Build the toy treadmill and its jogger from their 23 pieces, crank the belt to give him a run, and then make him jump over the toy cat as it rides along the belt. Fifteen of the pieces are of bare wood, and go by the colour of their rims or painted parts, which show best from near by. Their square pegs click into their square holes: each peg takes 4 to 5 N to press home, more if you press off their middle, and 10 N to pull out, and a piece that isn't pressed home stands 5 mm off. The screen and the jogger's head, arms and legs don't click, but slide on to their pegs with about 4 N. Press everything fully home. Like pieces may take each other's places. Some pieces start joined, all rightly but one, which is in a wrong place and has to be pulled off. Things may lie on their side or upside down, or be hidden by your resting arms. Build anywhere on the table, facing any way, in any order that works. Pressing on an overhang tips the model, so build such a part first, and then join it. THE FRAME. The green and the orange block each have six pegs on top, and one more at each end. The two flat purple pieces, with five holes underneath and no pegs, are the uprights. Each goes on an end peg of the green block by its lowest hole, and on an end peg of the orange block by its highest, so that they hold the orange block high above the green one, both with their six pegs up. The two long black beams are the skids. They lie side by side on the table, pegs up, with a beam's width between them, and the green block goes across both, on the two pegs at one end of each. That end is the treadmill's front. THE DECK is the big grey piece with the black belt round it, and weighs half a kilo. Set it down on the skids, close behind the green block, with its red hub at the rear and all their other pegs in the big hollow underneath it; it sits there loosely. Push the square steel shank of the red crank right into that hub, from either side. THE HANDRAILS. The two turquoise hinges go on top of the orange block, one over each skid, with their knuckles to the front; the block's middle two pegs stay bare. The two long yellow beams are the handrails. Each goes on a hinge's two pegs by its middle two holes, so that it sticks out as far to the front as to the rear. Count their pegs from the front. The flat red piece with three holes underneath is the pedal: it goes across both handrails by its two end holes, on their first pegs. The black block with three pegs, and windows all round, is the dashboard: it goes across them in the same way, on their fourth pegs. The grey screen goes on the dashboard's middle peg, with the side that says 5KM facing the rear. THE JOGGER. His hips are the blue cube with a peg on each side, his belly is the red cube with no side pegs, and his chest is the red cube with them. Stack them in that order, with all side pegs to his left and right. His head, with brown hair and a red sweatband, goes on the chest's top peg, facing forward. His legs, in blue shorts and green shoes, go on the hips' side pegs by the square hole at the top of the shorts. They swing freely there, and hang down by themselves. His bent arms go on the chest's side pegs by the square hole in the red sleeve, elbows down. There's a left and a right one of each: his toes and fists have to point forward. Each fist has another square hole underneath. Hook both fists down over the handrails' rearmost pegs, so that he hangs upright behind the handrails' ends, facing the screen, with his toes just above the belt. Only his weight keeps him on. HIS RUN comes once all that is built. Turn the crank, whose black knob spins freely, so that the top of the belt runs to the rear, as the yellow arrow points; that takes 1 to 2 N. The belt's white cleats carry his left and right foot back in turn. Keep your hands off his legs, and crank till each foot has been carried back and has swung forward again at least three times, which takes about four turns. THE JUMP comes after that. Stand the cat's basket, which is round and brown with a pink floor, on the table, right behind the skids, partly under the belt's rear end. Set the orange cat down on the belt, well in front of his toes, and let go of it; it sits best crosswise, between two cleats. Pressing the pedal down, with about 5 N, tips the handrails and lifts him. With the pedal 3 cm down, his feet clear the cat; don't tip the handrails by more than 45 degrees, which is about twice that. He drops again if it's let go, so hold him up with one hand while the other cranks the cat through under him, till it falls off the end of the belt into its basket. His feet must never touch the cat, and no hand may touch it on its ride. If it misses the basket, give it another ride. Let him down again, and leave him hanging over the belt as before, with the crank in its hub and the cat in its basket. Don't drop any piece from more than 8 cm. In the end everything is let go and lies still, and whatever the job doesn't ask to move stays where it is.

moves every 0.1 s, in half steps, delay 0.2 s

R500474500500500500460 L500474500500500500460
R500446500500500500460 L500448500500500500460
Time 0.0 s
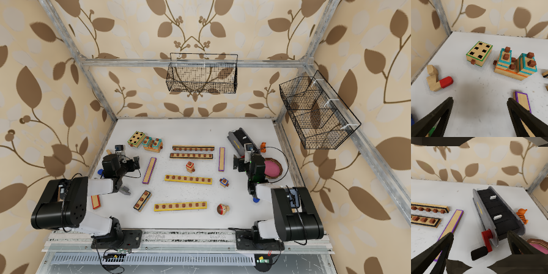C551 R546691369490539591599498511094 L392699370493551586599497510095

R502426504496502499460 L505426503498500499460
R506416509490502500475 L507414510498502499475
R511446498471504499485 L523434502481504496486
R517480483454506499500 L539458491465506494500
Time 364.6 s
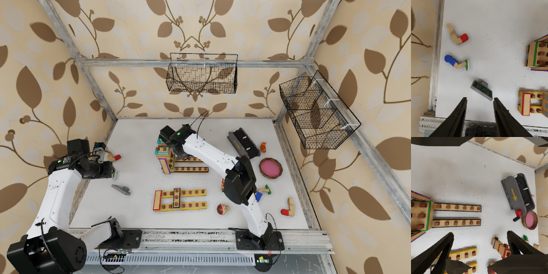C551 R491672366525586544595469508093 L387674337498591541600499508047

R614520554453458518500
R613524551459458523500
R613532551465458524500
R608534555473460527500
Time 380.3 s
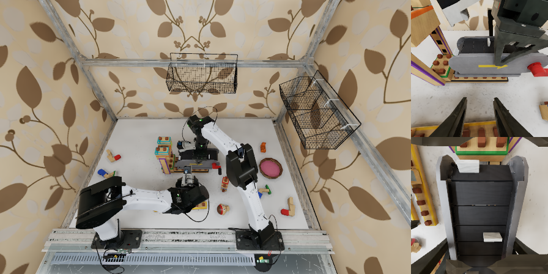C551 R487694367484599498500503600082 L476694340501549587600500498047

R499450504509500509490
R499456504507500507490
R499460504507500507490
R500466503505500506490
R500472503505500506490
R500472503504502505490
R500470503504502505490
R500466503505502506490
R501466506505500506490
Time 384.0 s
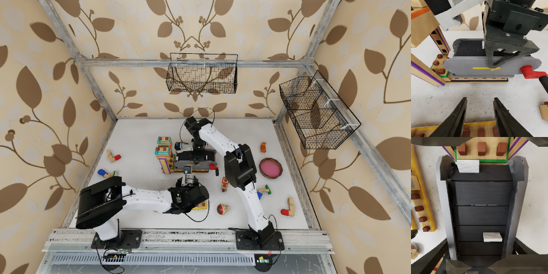C551 R483695367483599499500501600082 L476694340501549587600500498047

R493498503
R493498503
R493498503
R493498503
R492500501
R490500500
R491500499
R493500500
R494500501
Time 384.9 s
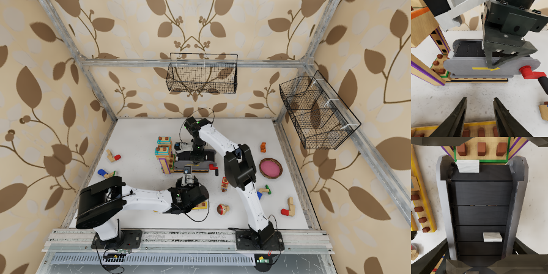C551 R483696367483599499500501600082 L476694340501549587600500498047

R496500499
R496500499
R496500499
R496500499
hold
R497504500
R496506502
R498506503
R500506503
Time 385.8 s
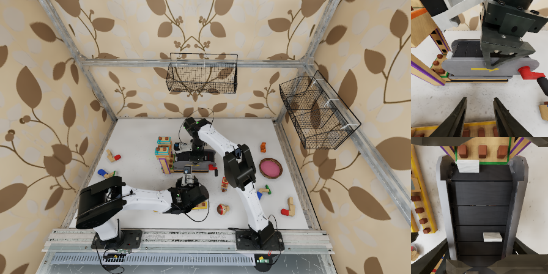C551 R482696367483599499500501600082 L476694340501549587600500498047

R499504502
hold
hold
R500506503
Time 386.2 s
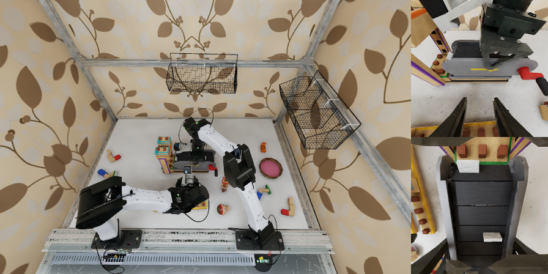C551 R482696367483599499500501600082 L476694340501549587600500498047

R499508502
R499508502
R500506500
R501506498
R503506500
R503506500
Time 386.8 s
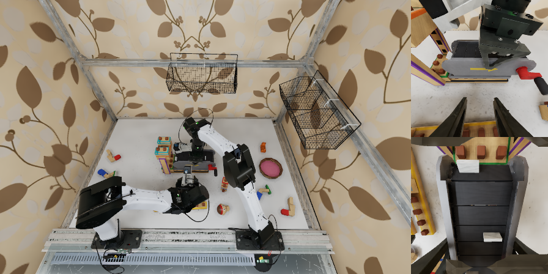C551 R482697367483599500500500600082 L476694340501549587600500498047

R503506500
R503504500
R503504500
R503504500
R502506497500498497490
R502508497500496497490
R502508497
R502508497
R504508498
R504508498
R503506500
R503504500
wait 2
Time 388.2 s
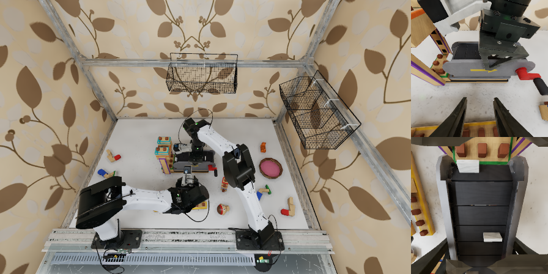C551 R482697367483599500500500600082 L476694340501549587600500498047

R501508498
R501512498
R501516498500500500490
R501516498
R501508498
R502504497
R502504497498502499514
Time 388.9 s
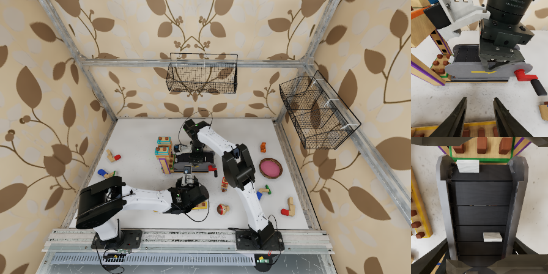C551 R482699367484599500500500600082 L476694340501549587600500498047

R502504497498502499513
R502504497498502499510
R502504497
R503504495
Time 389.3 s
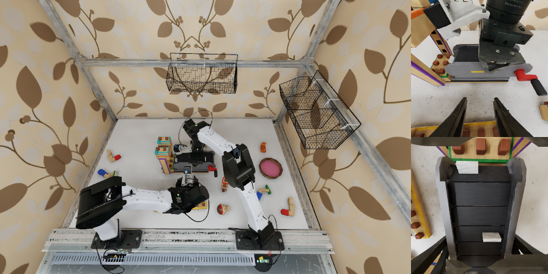C551 R482699368483599501500499600093 L476694340501549587600500498047

R503504495
R503504495
R503504495
R503504495
R502504497
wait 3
